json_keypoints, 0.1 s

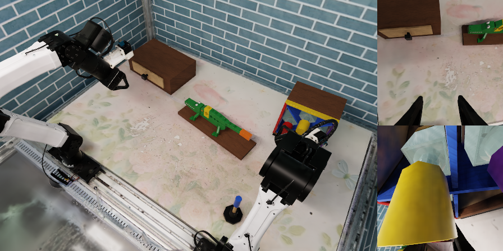R 475 -262 90, 88 43 -22, 6 -54 -84, 33. L 253 269 215, 52 -9 -85, -18 -98 0, 50. Camera -164 -296 817, 51 35 -78, 57 -82 0
{"right": {"points": [370.0, -313.6, 116.8, 473.7, -247.7, 112.5, 476.6, -276.2, 68.4]}, "left": {"points": [191.2, 279.4, 316.7, 247.3, 234.3, 214.5, 259.7, 303.0, 214.8]}}

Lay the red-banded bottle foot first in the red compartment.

{"right": {"points": [369.9, -313.8, 116.8, 473.8, -251.5, 106.9, 476.1, -272.5, 74.3]}, "left": {"points": [191.1, 279.4, 316.7, 247.3, 234.2, 214.6, 259.7, 303.0, 215.0]}}
